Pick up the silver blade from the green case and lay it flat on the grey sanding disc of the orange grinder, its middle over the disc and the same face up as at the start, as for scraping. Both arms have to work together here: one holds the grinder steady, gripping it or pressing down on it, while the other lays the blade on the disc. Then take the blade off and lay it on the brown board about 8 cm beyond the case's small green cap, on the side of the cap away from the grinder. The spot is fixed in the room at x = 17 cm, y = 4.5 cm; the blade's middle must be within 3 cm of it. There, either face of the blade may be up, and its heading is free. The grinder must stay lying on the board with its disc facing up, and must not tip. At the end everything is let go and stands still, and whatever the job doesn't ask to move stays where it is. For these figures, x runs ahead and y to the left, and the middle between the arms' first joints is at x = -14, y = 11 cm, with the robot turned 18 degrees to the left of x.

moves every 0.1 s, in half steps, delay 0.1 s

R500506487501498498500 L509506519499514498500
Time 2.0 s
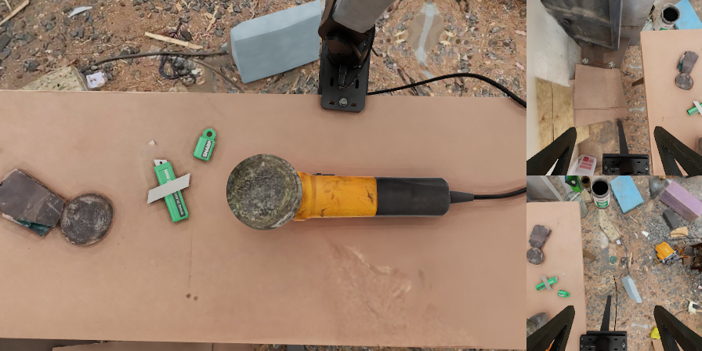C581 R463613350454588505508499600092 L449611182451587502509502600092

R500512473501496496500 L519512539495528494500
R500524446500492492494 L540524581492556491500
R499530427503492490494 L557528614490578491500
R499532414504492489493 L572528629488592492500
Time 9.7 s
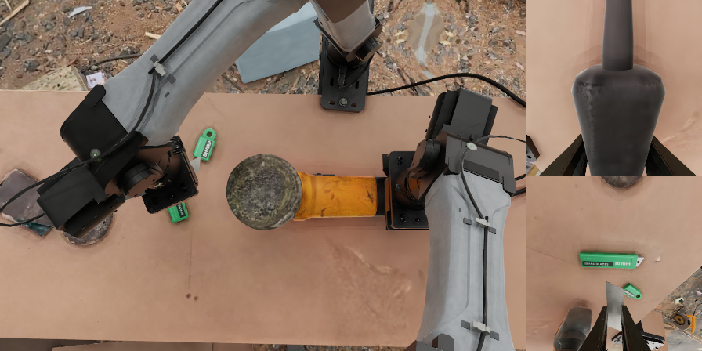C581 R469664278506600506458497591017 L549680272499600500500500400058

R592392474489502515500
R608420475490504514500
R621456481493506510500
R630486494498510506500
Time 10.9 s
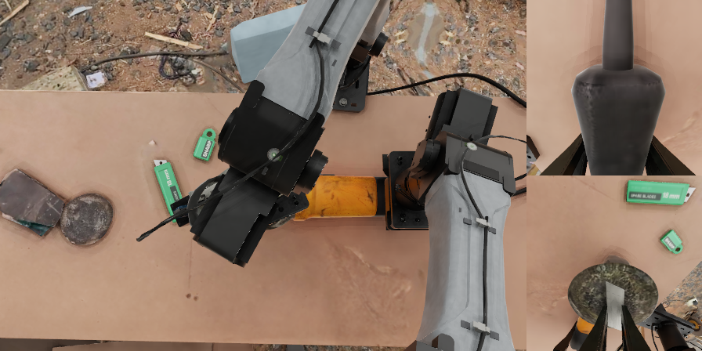C581 R500659272499600499459500591017 L549680272499600500500500400058

R501508504506500502509
R499488498506500502500
R497486497506500502516
R494484492503500503515
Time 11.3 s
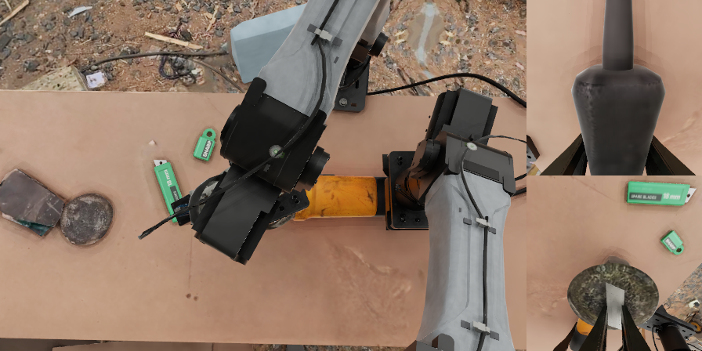C581 R500659272499600500459500591021 L549680272499600500500500400058

R494490492501500504508
R495496494
R498510499
R502526507
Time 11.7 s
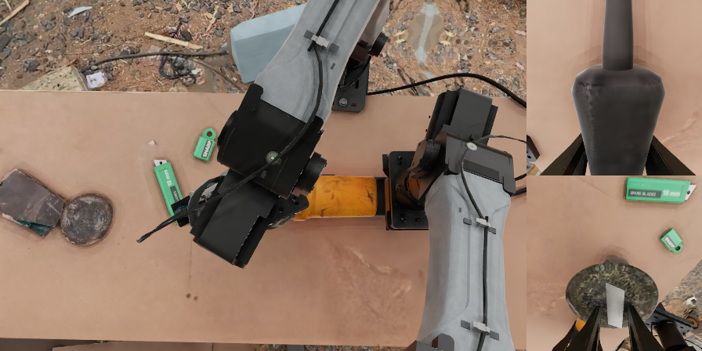C581 R500659272500600501459499591032 L549680272499600500500500400058

R503526509
R503524509
R503524509506500500500
R503524509508500500500
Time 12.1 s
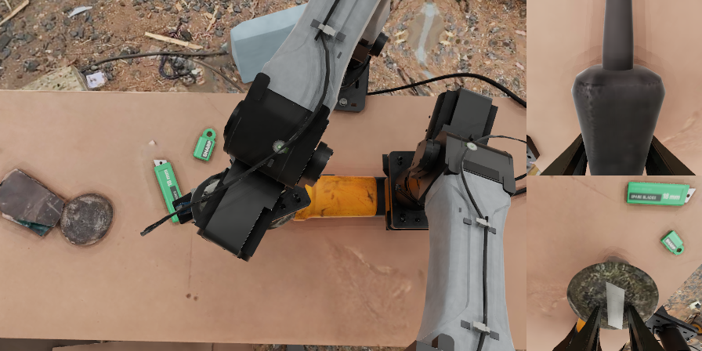C581 R500659272498600498459501591032 L549680272499600500500500400058

R503524509508500500500
R503524509508500500500
R503524509508500500500
R503524509508500500500
R503524509508500500500
R503524509508500500500
R503524509508500500500
R503524509508500500500
R503524509508500500500
R505530510508500500500
R505536512508500500500
R506538514509500499500
R505532512509500497495
R503528509511500497495
R504526507509500497492
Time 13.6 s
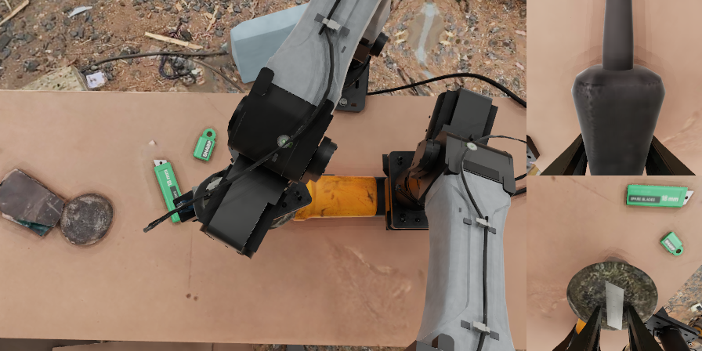C581 R500659273496600497459501591029 L549680272499600500500500400058

R505526506509500497492
R505526504507500496492
R506526502508500494492
R506526500506500494492
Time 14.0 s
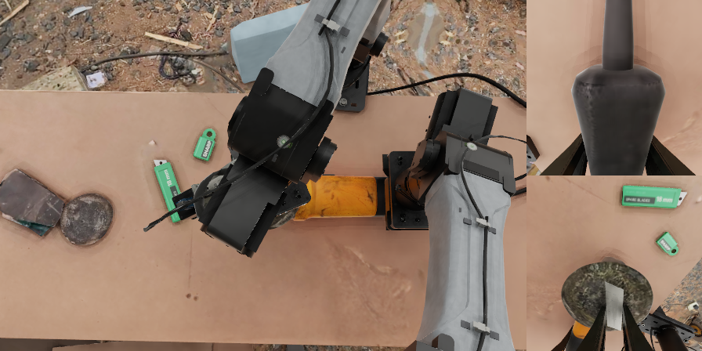C581 R499659274495600499459499591019 L549680272499600500500500400058

R507526498506500494493
R509526499506500494495
R509526499506500494495
R509526499506500494506
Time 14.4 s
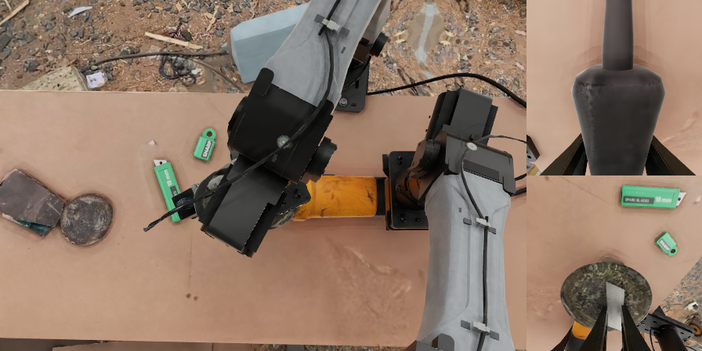C581 R499659274495600499459499591017 L549680272499600500500500400058

R507526498506500494500
R507526498506500494500
R509526499506500494500
R509526499506500494500
R509526499506500494500
R506504500506500494500
R506484500506500494500
R493444508504502493500
R479408513
R439412523491502501500
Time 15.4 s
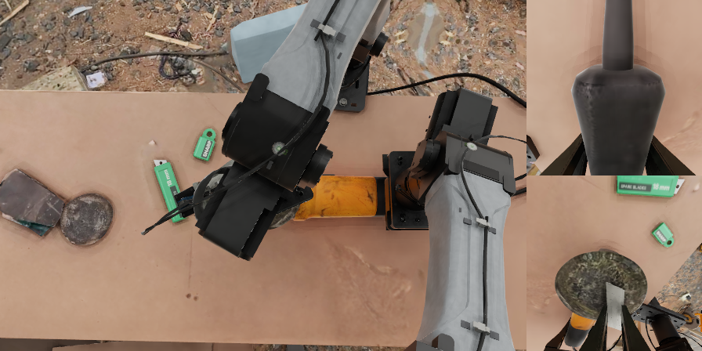C581 R501655276500600505459496591017 L549680272499600500500500400058

R409442543489502503500
R400482568
R399498571495494503500
R401512570498490501500
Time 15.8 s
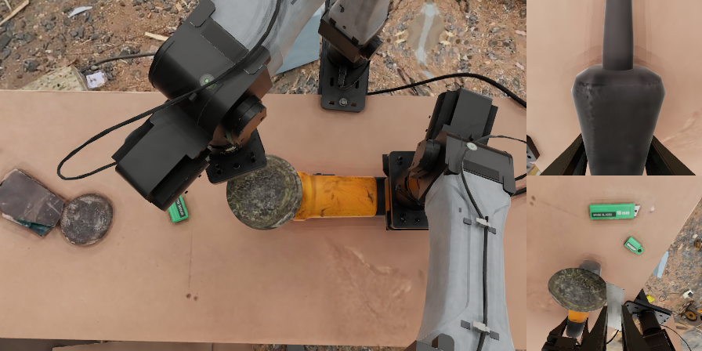C581 R487648285501600502466498594017 L549680272499600500500500400058

R400526568498488501500
R409544564498488499500
R419556561498488499500
R441574551501488498500
